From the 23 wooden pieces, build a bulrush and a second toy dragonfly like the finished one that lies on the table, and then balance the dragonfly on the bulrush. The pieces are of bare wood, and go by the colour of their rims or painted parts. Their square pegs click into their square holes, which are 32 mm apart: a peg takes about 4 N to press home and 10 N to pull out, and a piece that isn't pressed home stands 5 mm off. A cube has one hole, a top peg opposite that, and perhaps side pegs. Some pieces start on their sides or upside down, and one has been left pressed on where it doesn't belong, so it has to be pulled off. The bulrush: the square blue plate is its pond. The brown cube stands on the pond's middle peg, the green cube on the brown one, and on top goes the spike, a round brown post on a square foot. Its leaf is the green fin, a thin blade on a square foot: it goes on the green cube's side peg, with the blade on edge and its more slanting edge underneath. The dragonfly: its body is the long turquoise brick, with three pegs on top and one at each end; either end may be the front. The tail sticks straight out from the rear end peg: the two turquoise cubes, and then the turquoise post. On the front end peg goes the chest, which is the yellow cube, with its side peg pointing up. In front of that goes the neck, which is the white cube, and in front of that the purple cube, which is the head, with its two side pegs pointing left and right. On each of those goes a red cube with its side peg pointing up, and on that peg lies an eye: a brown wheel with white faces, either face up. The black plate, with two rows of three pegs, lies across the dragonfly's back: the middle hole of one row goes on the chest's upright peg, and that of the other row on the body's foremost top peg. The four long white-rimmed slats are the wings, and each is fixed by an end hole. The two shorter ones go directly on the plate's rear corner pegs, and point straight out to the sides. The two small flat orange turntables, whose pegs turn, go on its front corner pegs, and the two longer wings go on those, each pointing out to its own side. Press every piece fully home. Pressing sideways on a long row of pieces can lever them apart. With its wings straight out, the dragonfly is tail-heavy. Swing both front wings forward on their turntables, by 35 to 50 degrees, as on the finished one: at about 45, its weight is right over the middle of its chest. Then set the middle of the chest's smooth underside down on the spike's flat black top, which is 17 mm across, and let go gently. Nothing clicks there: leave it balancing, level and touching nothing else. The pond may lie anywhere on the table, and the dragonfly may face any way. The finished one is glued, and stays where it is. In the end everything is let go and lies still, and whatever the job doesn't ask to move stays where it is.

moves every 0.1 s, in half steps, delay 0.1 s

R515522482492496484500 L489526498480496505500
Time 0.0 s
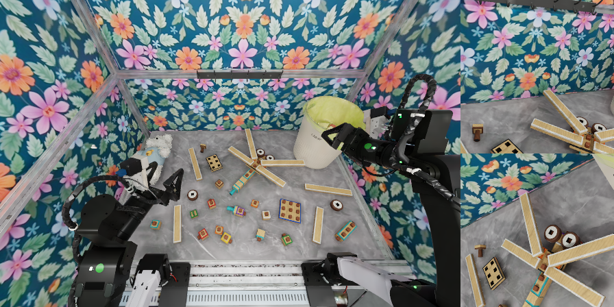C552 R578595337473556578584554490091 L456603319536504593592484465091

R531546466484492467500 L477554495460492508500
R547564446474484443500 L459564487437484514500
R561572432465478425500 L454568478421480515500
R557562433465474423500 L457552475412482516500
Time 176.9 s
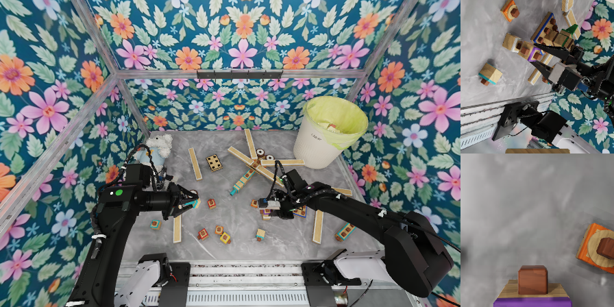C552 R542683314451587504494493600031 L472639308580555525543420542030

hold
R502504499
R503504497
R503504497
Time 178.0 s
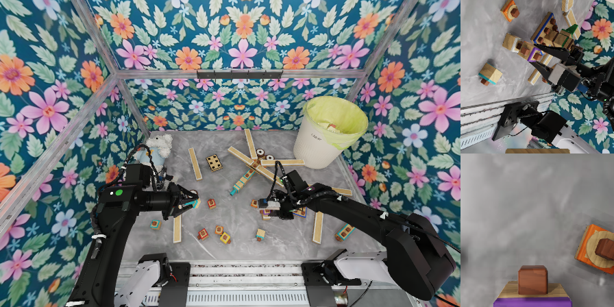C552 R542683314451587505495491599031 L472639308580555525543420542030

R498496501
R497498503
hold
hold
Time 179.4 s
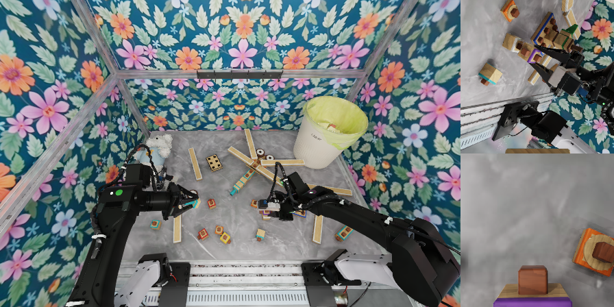C552 R541683314450586508496489599031 L472639308580555525543420542030

R498498501503500503490
R496496499506502504490
R496496499505502502490
R496496501
R497498503
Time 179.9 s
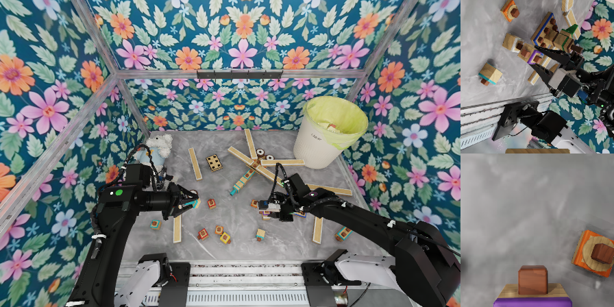C552 R541682313449585510497486599031 L472639308580555525543420542030

hold
hold
hold
hold
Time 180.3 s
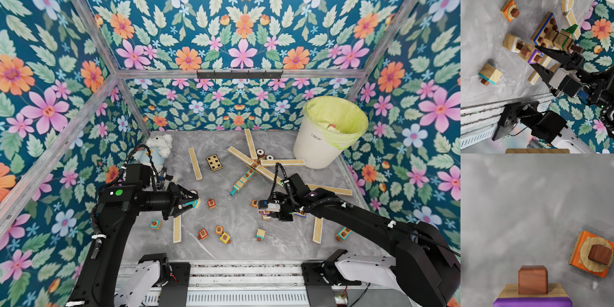C552 R540682314449585511498486599031 L472639308580555525543420542030

R509504490486496496490
R519506481471492491490
R518506492471492489490
R513504506474494492490
R509506501483494495490
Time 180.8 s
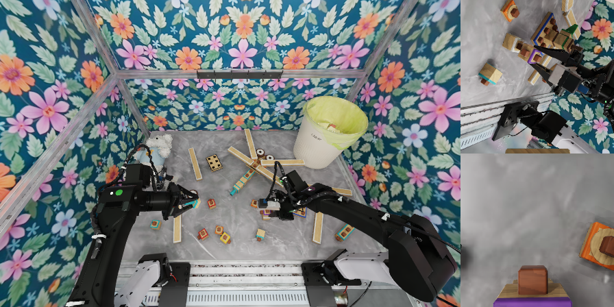C552 R542683313453588503496494600031 L472639308580555525543420542030

R507512495489494500490
R506508492494496500490
R507506495496496499490
R506506494
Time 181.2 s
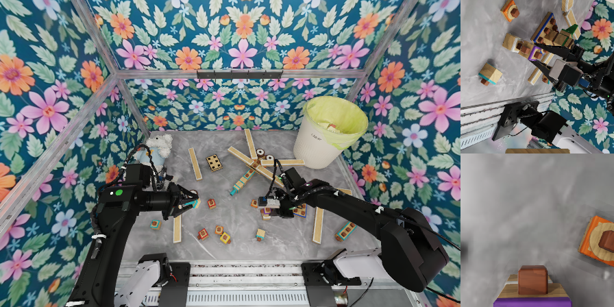C552 R542684314454589500496497600031 L472639308580555525543420542030

R506506494
R506506494
R506506494
R506506494
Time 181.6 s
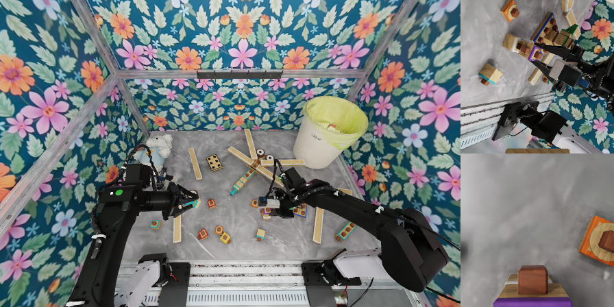C552 R543684314454589500495497600031 L472639308580555525543420542030

R504506494
R502504493
R500502494
hold
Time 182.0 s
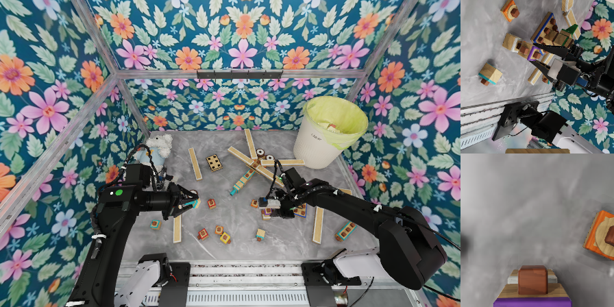C552 R543685314455589498494499600031 L472639308580555525543420542030

hold
hold
hold
hold
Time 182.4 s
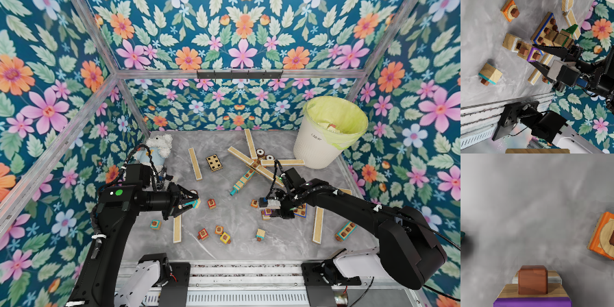C552 R543685313455589497494500600031 L472639308580555525543420542030

R499500504
R499500504
R499500504
R499500504
R499498504
R498498505
R497498503
R497498503
R499498503
R499498503
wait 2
R497502499
R497506497
R499512496
R501516496
R502518495
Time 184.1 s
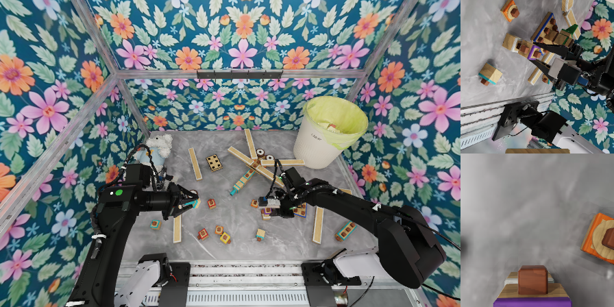C552 R543685315454589499494498600031 L472639308580555525543420542030

R504520492
R505518490
R506516487
R506514487
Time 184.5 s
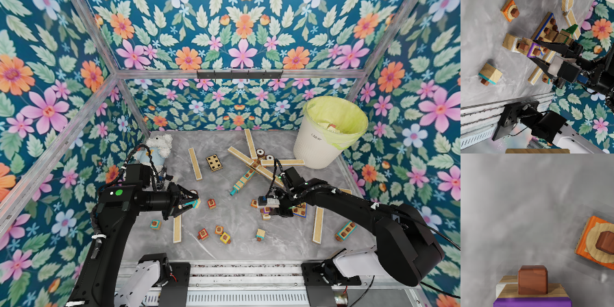C552 R543685316454589500494497600031 L472639308580555525543420542030

R506514487
R506514487
R506514487
R507514489
R509514488496500495490
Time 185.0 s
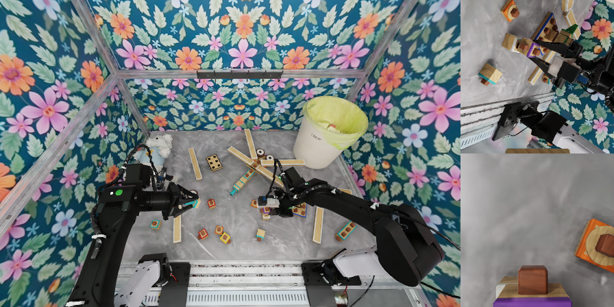C552 R542685316453588500494497600031 L472639308580555525543420542030

R509514488496500495490
R509514488496500495490
R509514488496500495490
R509514488496500495490
R511514488495500493490
R512506485494500494490
R513498483493500492490
R511490488495500493490
R507482495
R507482495
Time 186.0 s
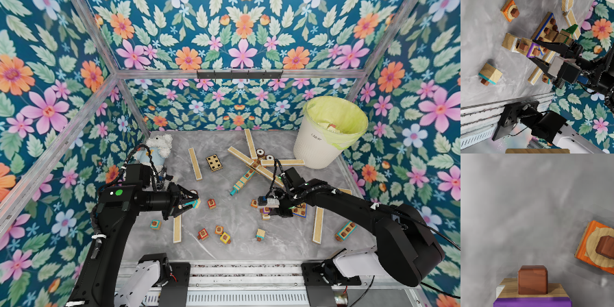C552 R542685315452588499494497600031 L472639308580555525543420542030

R506484498
R501488504
R498490507
R499490509
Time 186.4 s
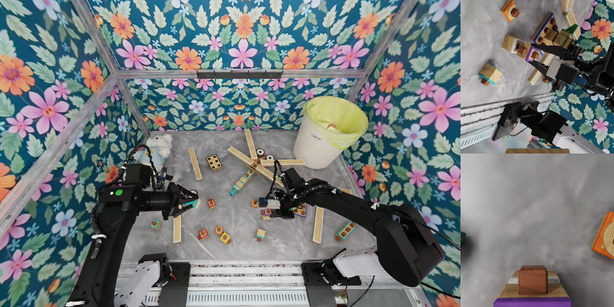C552 R543685313454589496494501600031 L472639308580555525543420542030

R499490509
R499490509
R499490509
R499490509
R498490507
R496490508
R496490508
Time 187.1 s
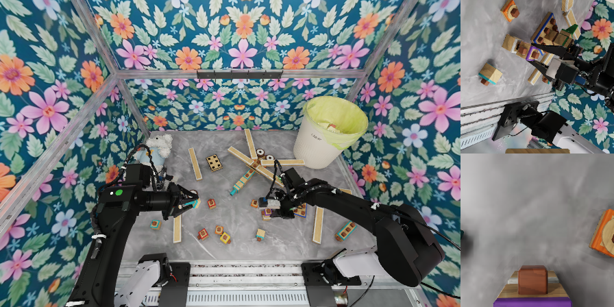C552 R544686314455589497494501600031 L472639308580555525543420542030

R496490506
R499494503
R499496498
hold
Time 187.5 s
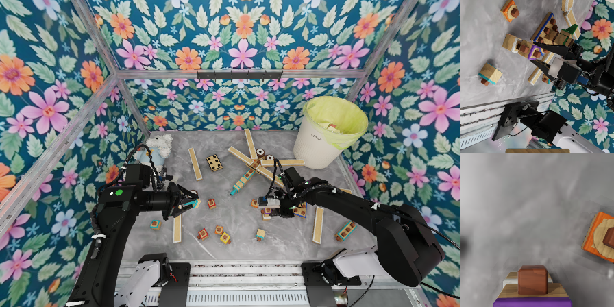C552 R543685314455589498494500600031 L472639308580555525543420542030

hold
hold
hold
hold
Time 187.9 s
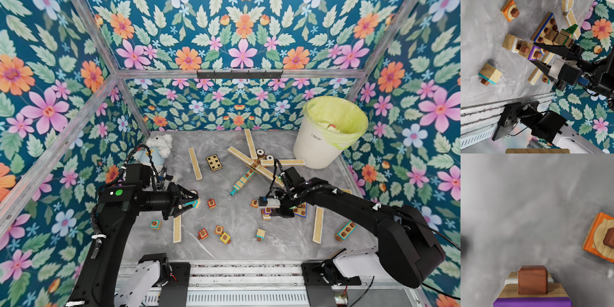C552 R543684314455589498494499600031 L472639308580555525543420542030

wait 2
R501502496
R501502496
R501502496
R501504497
R501506497
R501506497
R501506497
R501506497
R501506497
R501506497
R501504497
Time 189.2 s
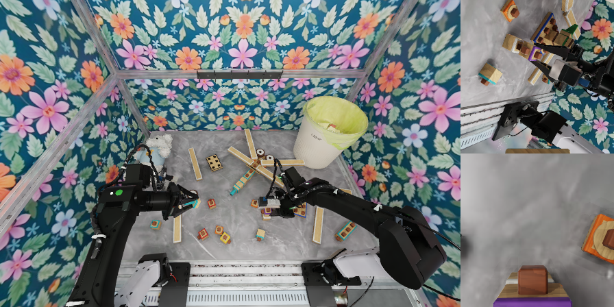C552 R543684314455589498494499600031 L472639308580555525543420542030

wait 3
R499508498495500498490
R501516497492500496490
R502520495492500496490
R502518495492500496490
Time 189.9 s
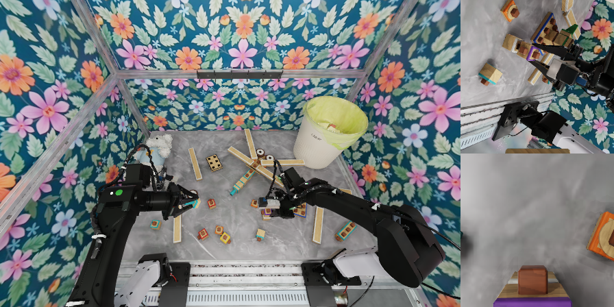C552 R543685314456590497494500600031 L472639308580555525543420542030

R503514497495500498490
R501510497
R501506497
R501504497
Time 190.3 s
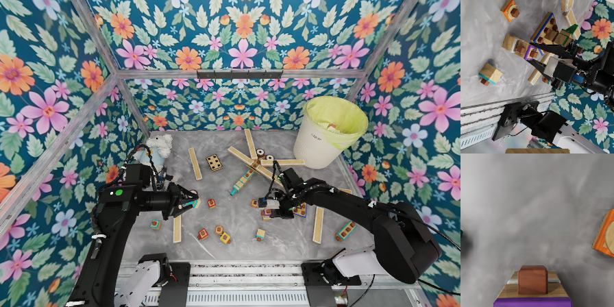C552 R543687313456590495494502600031 L472639308580555525543420542030

R501504497
R501504497
R501504497
R501504497
R501504497
R501504497
R501504497
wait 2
R510516492498500494490
R519530487499500492490
R519530487499500492490
R518524490499500492490
R516520490497502492490
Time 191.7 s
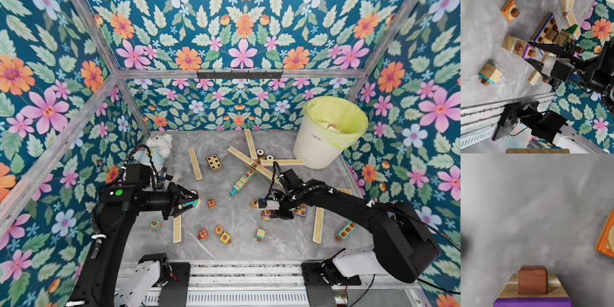C552 R543688313456589496494501600031 L472639308580555525543420542030

R515520488497500492490
R507512495501500497490
R498504501503500501490
R500504500
R500504500
R500504500
R500504500
R500504500
R500504500
R500504500
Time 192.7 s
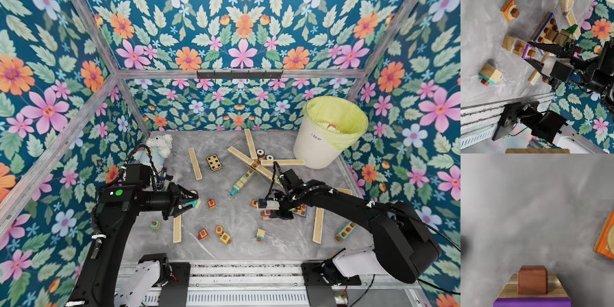C552 R543688313455589496493501600031 L472639308580555525543420542030

R502504499
R502504499
R502504499
R502504499
R502504499
R502504499
R502504499502500499528
R502504499502500499528
R502504499502500499525
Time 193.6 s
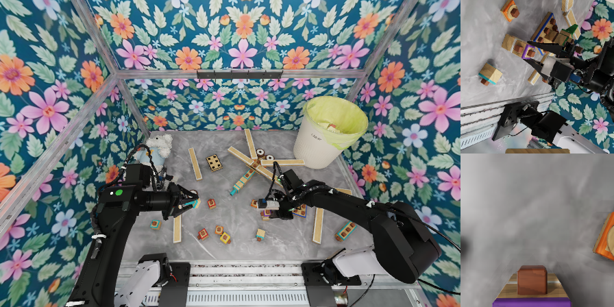C552 R543688313455589496493501600032 L472639308580555525543420542030

R498496507
R497492510
R496492508
R498492507
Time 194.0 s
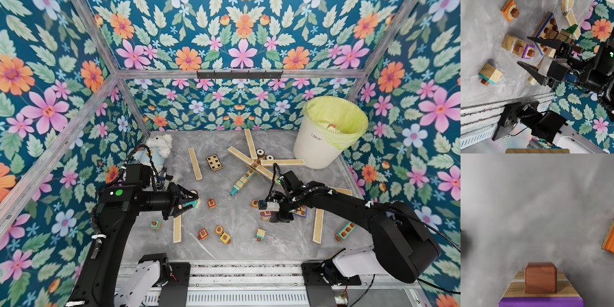C552 R544689313456589496493501600057 L472639308580555525543420542030

R500494500500500500500
R502494495497498499500
R519478487495496498500
R534460477492492494500
R542424481502476489500
R544396487514462485500
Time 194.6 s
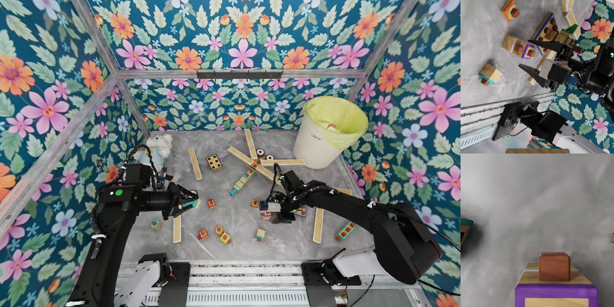C552 R546687311458590493491503600057 L472639308580555525543420542030

R517412471524426471500
R497442448529398456500
R472476427526380446500
R468492426525378445500
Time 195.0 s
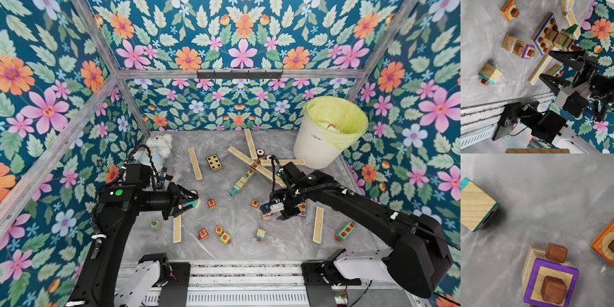C552 R543673309470595495456490589057 L472639308580555525543420542030

R466502440523394452500
R464504445522408459500
R475516460515434471500
R485528476512456479500
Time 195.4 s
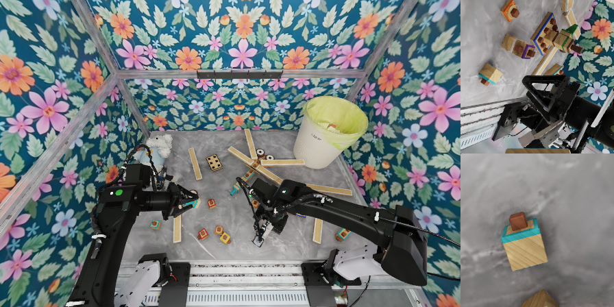C552 R533674297492600497414495550057 L472639308580555525543420542030

R506530492505478485500
R513528500502490489500
R515522499501494491500
R514516497499496492500
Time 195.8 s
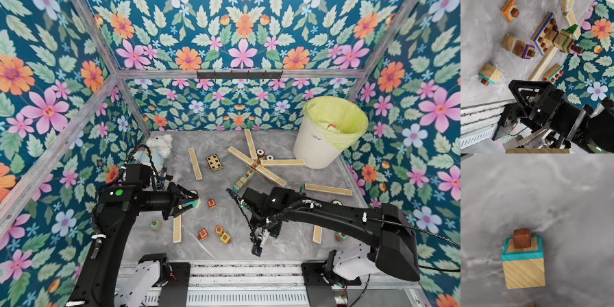C552 R531677295498600500408498539057 L472639308580555525543420542030

R511510496500496494500
R513510495498496494500
R513510495497496492500
R513510495497496492500
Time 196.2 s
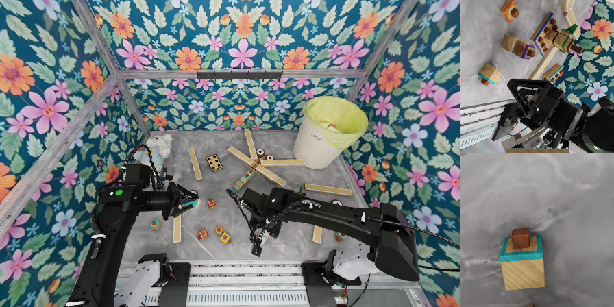C552 R531678295498600501408498539057 L472639308580555525543420542030

R513506495498496494500
R511504496498498494500
R509502497
R506500498
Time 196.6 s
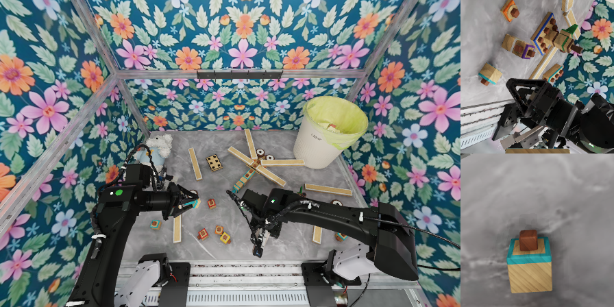C552 R532679295500600500407500537057 L472639308580555525543420542030

R504500499
hold
hold
hold
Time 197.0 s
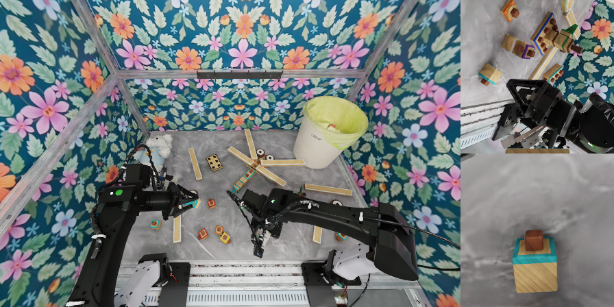C552 R533679295501600500407501537057 L472639308580555525543420542030

hold
R491516510505496502500
R483532519510490505500
R488554519510492503500
R493566515507496502500
R494560513505498502500
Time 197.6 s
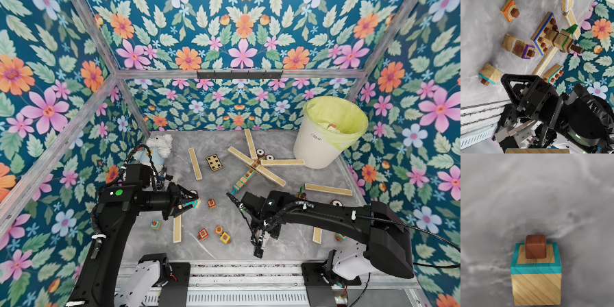C552 R534684295503600501406502534057 L472639308580555525543420542030

R491548512504500505500
R489532512505500507500
R491526510505500507500
R493518509
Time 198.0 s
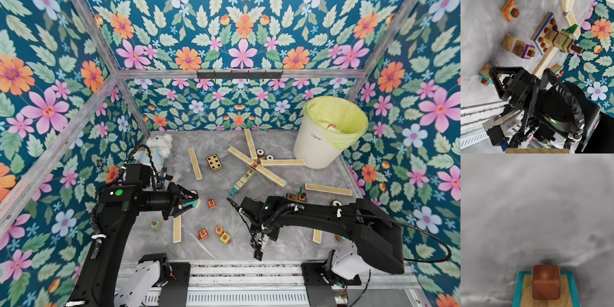C552 R534692295504600501406504533057 L472639308580555525543420542030

R494514508
R493508509
R494506508
R496504506
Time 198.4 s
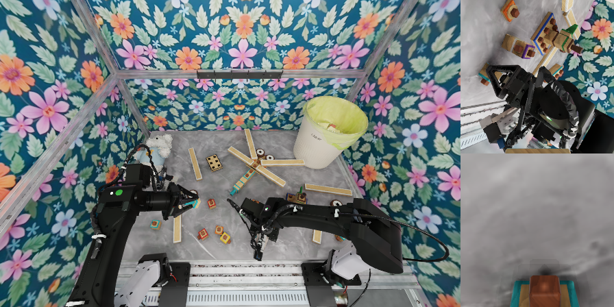C552 R534694295503600502406503533057 L472639308580555525543420542030

R496504506
R496502506
R496502506
R498502505
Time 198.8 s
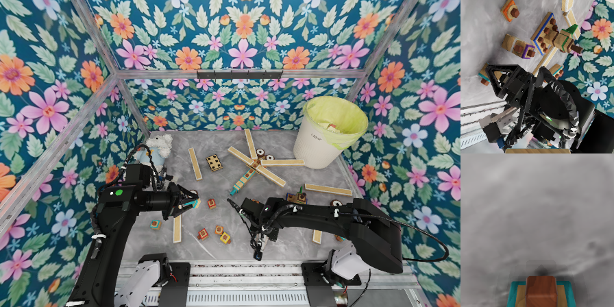C552 R534694296503600502406502533057 L472639308580555525543420542030

hold
hold
hold
hold
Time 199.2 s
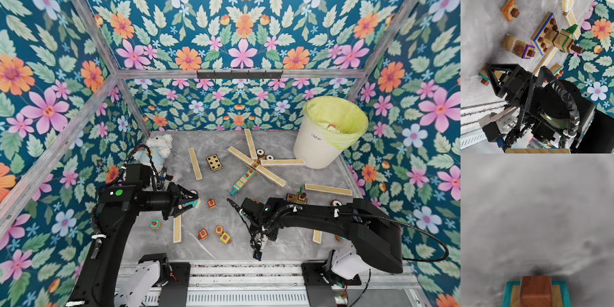C552 R533694296502600503406501533057 L472639308580555525543420542030

hold
hold
R502500499499500498460
R502500499499500498460
R500500500499500498461
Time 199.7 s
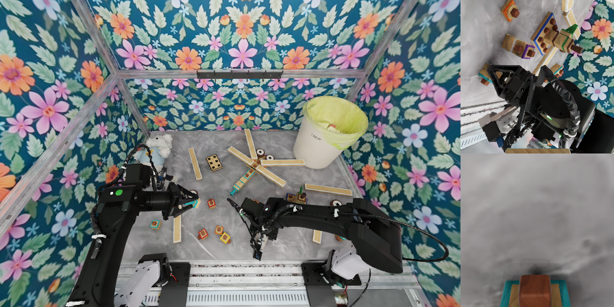C552 R533694296502600503406501533035 L472639308580555525543420542030

R500500500499500498471
R500500500499500498471
R500500500499500498471
L499500504502496499490
L497498510
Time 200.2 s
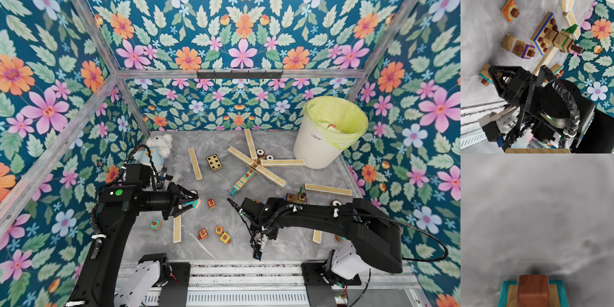C552 R533694296502600503406501533031 L472639308580555525542420542030

R505500496499500496490 L508496523503488497490
R509500495 L518494532507484495490
R502476499500500500490 L535490541514476491490
R497454503502502506490 L546484547519470487490
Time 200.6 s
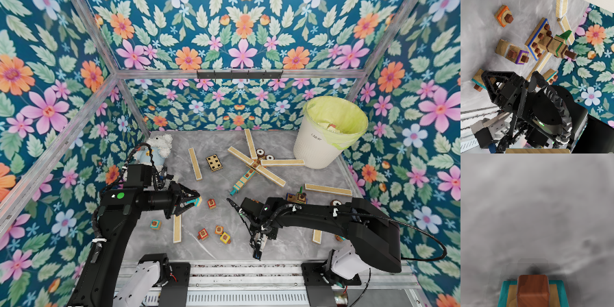C552 R534694296503600502406502533031 L474638309580553529539418542030

R487410517514502527490 L555476555529460479490
R471368533527502552490 L560466562537452472490
R463338564542504583490 L563454565544446463490
R461334582551504599490 L562440567550440455490
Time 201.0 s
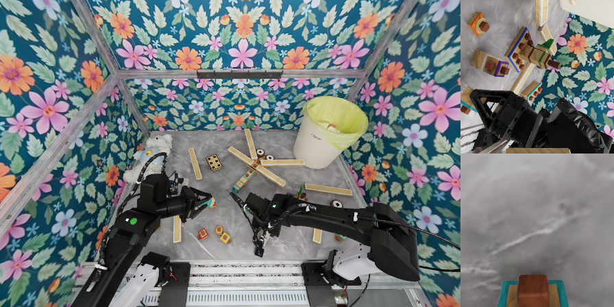C552 R533683299491599510407488534031 L485641310580545540531412537030

R470356595553504602490 L562430563550440449490
R465366601556502605490 L562426555550440442490
R469364604559498609490 L557424548545442440490
R472352601566496610490 L551426544542446439490
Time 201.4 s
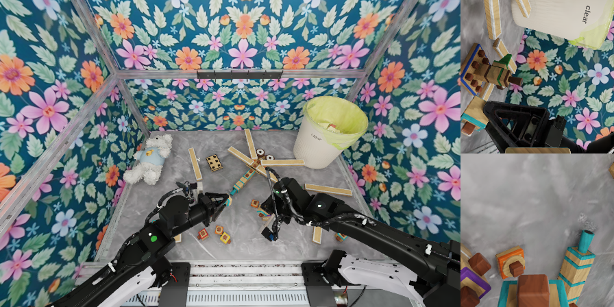C552 R534665313452581534426442534031 L500641311579524557513404523030

R501346599570504603490 L547438539536450445490
R527342594573514595490 L547448532531454449490
R505362557559512579490 L545458527526462459490
R473378520550506565490 L540462522523468462490
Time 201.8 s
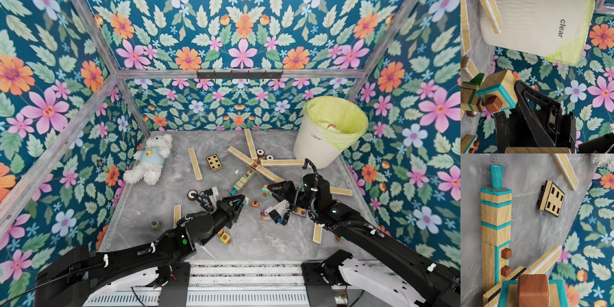C552 R541657329433547557459412524031 L514646313571510569500401514030

R442400480539494550490 L531460521519474468490
R442420461530492538490 L529456517518480473490
R460430465523496530490 L520446516515484476490
R474432475521498524490 L515450512512488479490
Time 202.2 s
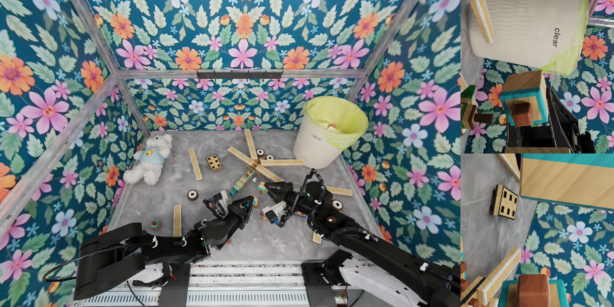C552 R534652327425530559473405514031 L522650315566503575494401509030

R488434491519502523490 L503458509509490484490
R495442498515502520490 L500468506508492487490
R497448499515502518490 L498474505507492489490
R497450497515500518490 L498476505506494492490
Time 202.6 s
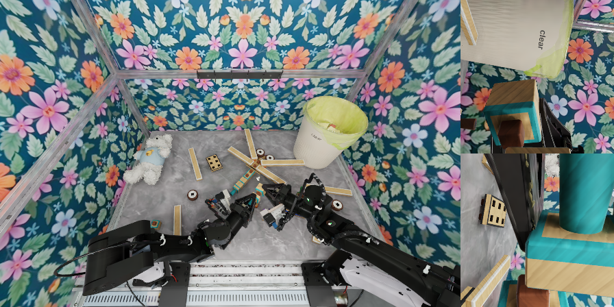C552 R532650325424526560476404512031 L523647316564498577490401506030

R496450495515500518490 L498476505506494492490
R496450495515500518490 L498476505506494492490
R495452498514500516490 L497478503506496492490
R496460499511500513490 L499486503502498495490
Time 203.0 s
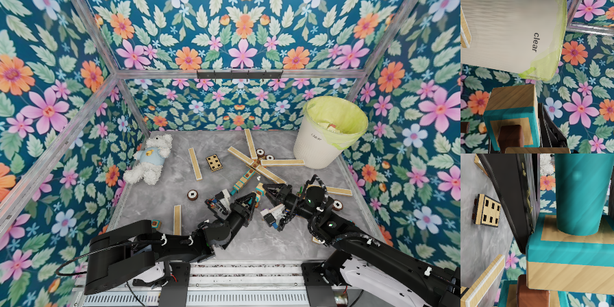C552 R532648325424522560479403510031 L523645316563495578487401504030

R498476501507500508490 L500494500
R500488500
R500496500
hold
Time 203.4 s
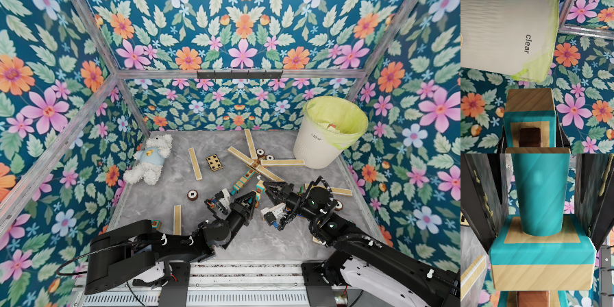C552 R531643325423516561484401506031 L523644316562493578485401503030

R500504500
R500504500
R500504500
R500504500
R500504500
R500504500
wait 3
